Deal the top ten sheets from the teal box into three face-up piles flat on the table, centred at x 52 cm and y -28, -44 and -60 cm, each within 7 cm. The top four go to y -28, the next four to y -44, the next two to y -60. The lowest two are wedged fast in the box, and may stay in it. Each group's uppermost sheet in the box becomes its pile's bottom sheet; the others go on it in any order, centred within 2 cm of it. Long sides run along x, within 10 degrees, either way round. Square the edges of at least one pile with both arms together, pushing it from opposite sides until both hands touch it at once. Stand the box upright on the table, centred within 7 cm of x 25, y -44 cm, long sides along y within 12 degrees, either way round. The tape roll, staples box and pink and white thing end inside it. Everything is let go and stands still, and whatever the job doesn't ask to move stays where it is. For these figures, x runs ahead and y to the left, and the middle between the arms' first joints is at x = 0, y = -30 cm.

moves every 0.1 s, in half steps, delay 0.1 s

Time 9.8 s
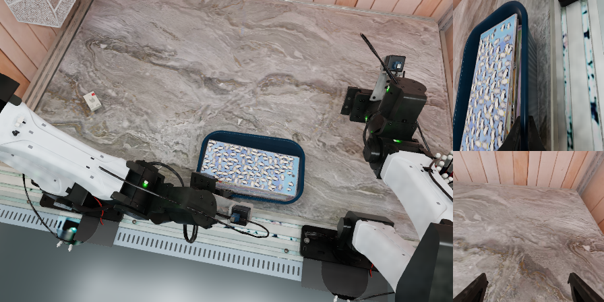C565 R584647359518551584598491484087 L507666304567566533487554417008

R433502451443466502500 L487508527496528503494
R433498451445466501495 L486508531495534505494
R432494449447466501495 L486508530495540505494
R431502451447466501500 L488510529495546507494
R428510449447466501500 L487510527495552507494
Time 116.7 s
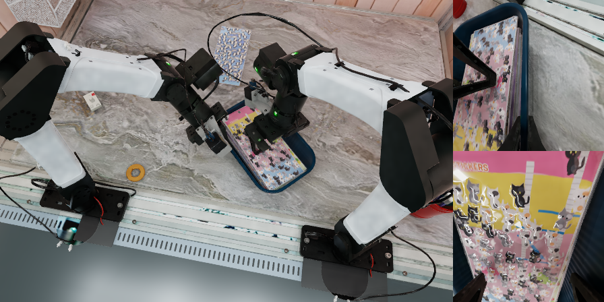C565 R528667334488599490581516556090 L506666331561571463424539448008

R500504500 L493512518504490507494
L493512518504490507494
L493512518506490507494
L493512518506490507494
L493512518504490507494
L493512518504490507494
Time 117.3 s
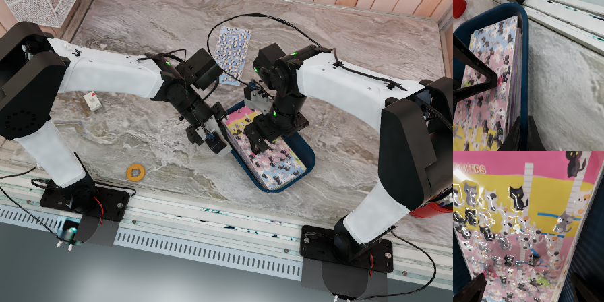C565 R528667334488599490581516556090 L506666331561571463424539448008

L493512518506490507494
L493512518506490507494
L493512518504490507494
L493512518504490507494
L493512518506490507494
L493512518506490507494
L493512518504490507494
L493512518504490507494
L493512518506490507494
L493512518506490507494
L493512518504490507494
L493512518504490507494
R488500492 L493512518504490507494
R476500484 L493512518506490507494
R469500480 L493512518506490507494
R472502481 L493512518504490507494
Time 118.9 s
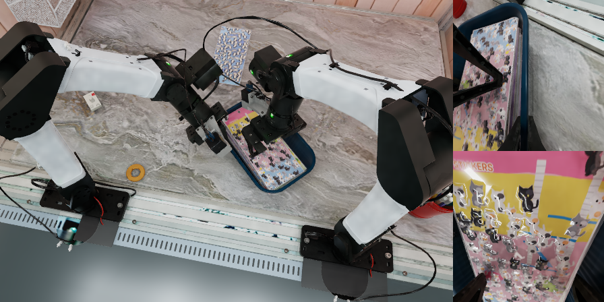C565 R526668333489599490581514557090 L506666331561571463424539448008

R476502482 L493512518504490507494
R474502481 L493512518504490507494
R471504477495502505500 L493512518504488507494
R468504476495500507500 L495512517504488507494
R468498476494500509500 L495512517504488507494
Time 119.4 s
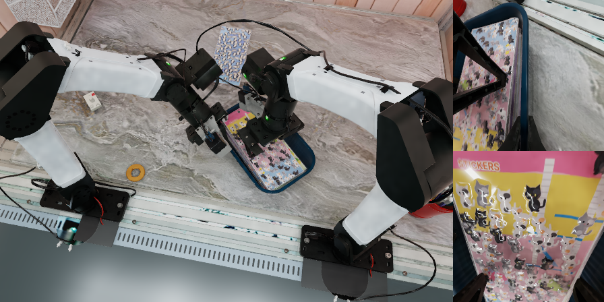C565 R526667333493599492582510556090 L506666331561571463424539448008

R466492474492500512500 L496512519504488507494
R471482477492500512487 L496512519504488507494
R476472481491500514487 L496512519506488507494
R478464482492498520477 L496512519506488507494
R476456482493498528485 L498512521505488505494
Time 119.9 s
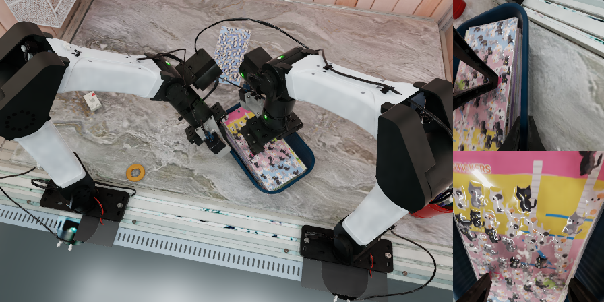C565 R527666334497600495584505554073 L506666331560571463423538448008

R467450480497498537483 L498514521505488505494
R458444476499496547491 L499514523505488505494
R452446473498498558487 L499514523505488505494
R448454468495498564491 L499512523505488505494
R448464468492500569486 L499512523505488505494
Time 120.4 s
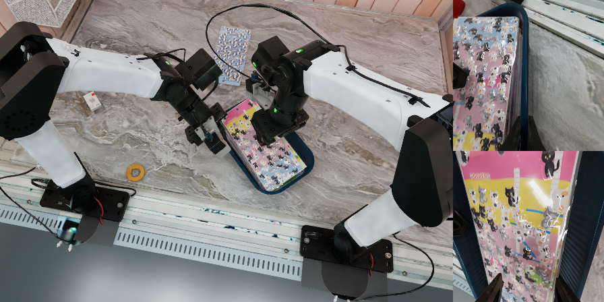C565 R528659334484599500585514552049 L505666331560571463423538448008

R444468467489498574491 L499514523505488505494
R440468467485498577489 L499514523505488505494
R438468468484496581493 L501514522507488505494
R439470470484498583489 L501512522507488505494
R439470470487496584492 L501512522507488505494
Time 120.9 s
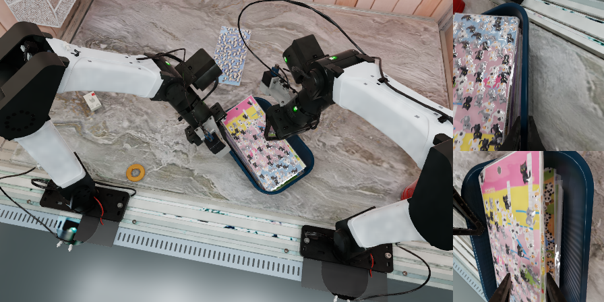C565 R529658336459591504583536543032 L505666331560571462423538448008

R441468471485492577489 L501514522507488505494
R463468491490494559493 L501514522507488505494
R484474510500496539484 L499514523507488505494
R493488507503494524487 L499514523507490505494
R499494506505494515484 L499514523507490505494
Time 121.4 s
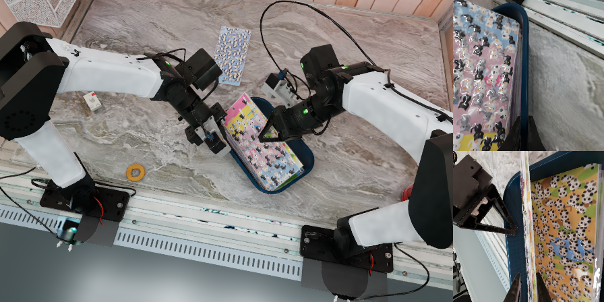C565 R522656333434575495568563539008 L505666331560571463424537447008

R501496506505496513491 L499514523507490505494
R504490507504498509500 L499514523507490505494
R506482509504498507500 L499514523507490505494
R522450518502498512500 L498514521507490505494
R537418529499498516498 L498514521507490505494
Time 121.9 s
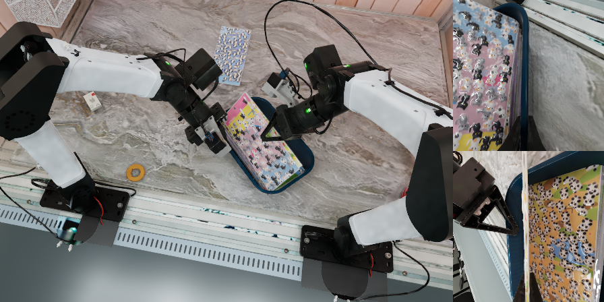C565 R523656333432573494566565539003 L505666331560571463424537447008

R543408532495498524498 L498514521507490505494
R539416519490494529498 L498514521507490505494
R521448494487492525498 L498514521507490505494
R504468479490492518498 L499514523507490505494
R493476475495494515498 L499514523507490505494
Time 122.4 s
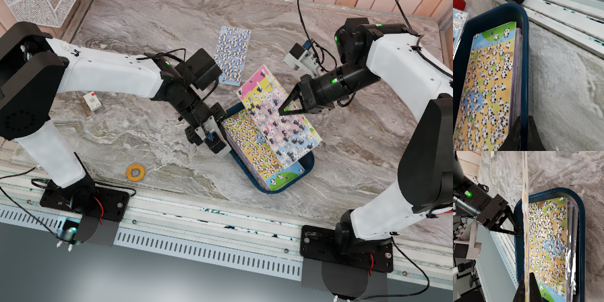C565 R532644342426567494561570536003 L505666331560571463424537447008

R492478483499496513498 L498514521507490505494
R492478491500498512498 L498514521507490505494
R493480493502498512498 L498514521507490505494
R493480495502498512498 L498514521507490505494
R493480495502498510498 L498514521507490505494
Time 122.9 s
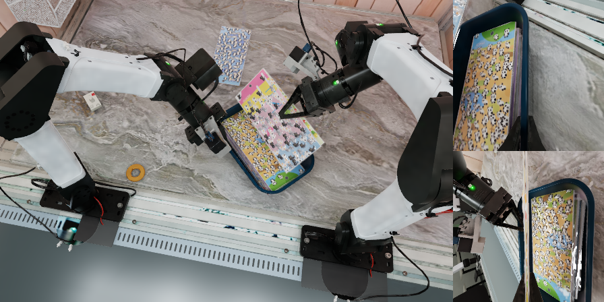C565 R532644340426566491559572536003 L505666331560571463424537447008

R493480495502498510498 L498514521507490505494
R493480497502498510498 L498514521507490505494
R493482497504500509498 L498514521507490505494
R493482497504500509498 L498514521507490505494
R493482497502500510498 L498514521507490505494
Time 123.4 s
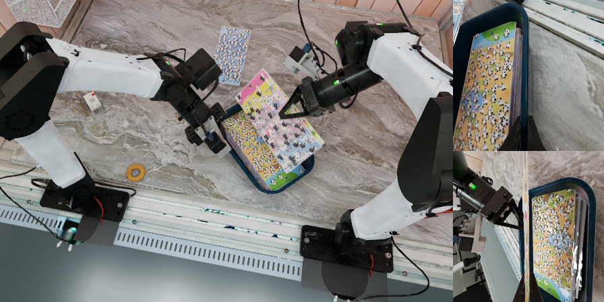C565 R532644340426566490559572536003 L505666331560571463424537447008

R493482497502500510498 L498514521507490505494
R493482497502500510498 L498514521507490505494
R493482497502500510498 L498514521507490505494
R494482499504500509498 L498514521507490505494
R495484497504500509498 L498514521507490505494
R498486498504500507498 L498514521507490505494
R498488498503500505498 L498514521507490505494
R500490498 L499514523507490505494
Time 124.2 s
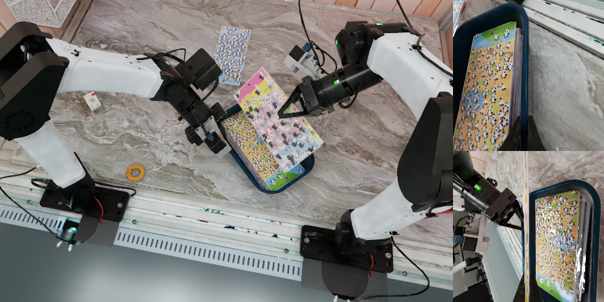C565 R531643340424564490557574536003 L505666331560571463424537447008

R500490498 L498514521507490505494
R500490498 L498514521507490505494
R500490498 L498514521507490505494
R500490498 L498514521507490505494
R491494526502508508498 L498514521507490505494
R483500555500516512498 L498514521507490505494
R476506583499522515498 L498514521507490505494
R479508576498520511498 L499514523507490505494
R478510582499522513498 L498514521507490505494
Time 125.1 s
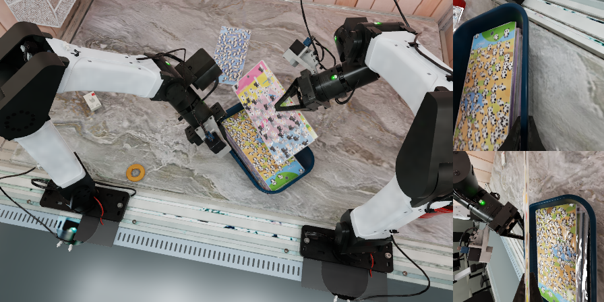C565 R529643347420560496556577530003 L505666331560571463424537447008

R475508589499524513498 L498514521507490505494
R470510600499526515498 L498514521507490505494
R472508583500520512498 L499514523507490505494
R473506585501522514498 L498514521507490505494
R472504592501524514498 L498514521507490505494
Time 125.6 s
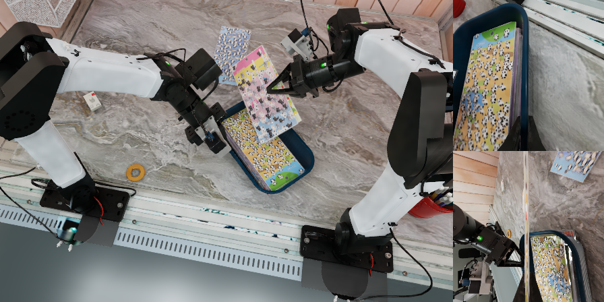C565 R525646360417555505555581520003 L505666331560571463424537447008

R469508606501526516498 L498514521507490505494
R473506587501520514498 L498514521507490505494
R473510589503522514498 L499514523507490505494
R474514591503522514498 L498514521507490505494
R470520602503524516498 L498514521507490505494
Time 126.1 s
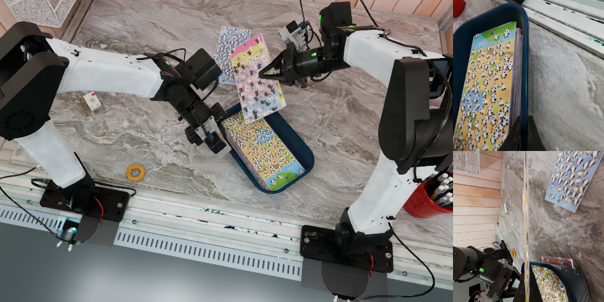C565 R522649373415550514551585511003 L505666331560571463424537447008

R475516585504520511498 L498514521507490505494
R475516587506522511498 L498514521507490505494
R474516593509524513498 L498514521507490505494
R472526604509526513498 L498514521507490505494
R479526588508522509498 L498514521507490505494
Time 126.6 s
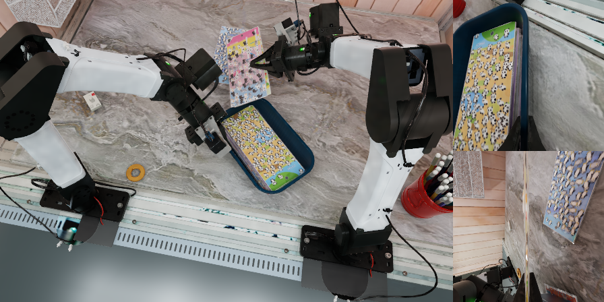C565 R517656387413543524545589501003 L505666331560571463424537447008

R482522590508524509498 L498514521507490505494
R481516598510526508498 L498514521507490505494
R476522609510530510498 L498514521507490505494
R480520590510526508498 L498514521507490505494
R481524588508526509498 L498514521507490505494
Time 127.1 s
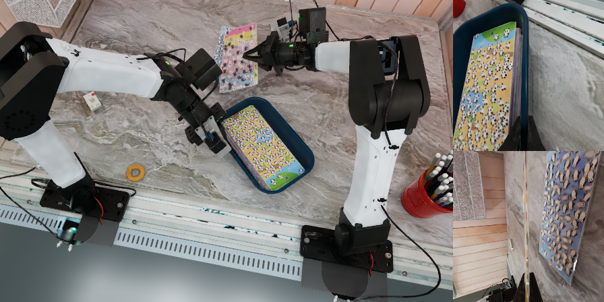C565 R513664400414539533539592493003 L506666331560571463424537447008

R481520594510528508498 L498514521507490505494
R479522606510530510498 L498514521507490505494
R483518585510526508498 L498514521507490505494
R489522557509520506498 L498514521507490505494
R497522537511516504498 L498514521507490505494
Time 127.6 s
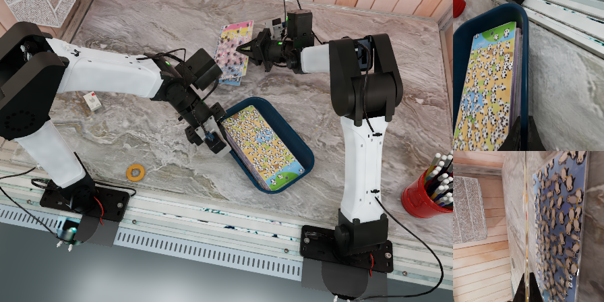C565 R510670411416537541535593488003 L506666331560571463424537447008

R498522531513512501498 L498514521507490505494
R499526525513510501498 L498514521507490505494
R499524523512508500498 L498514521507490505494
R498524519510508500498 L499514523507490505494
R499522516508508498498 L498514521507490505494
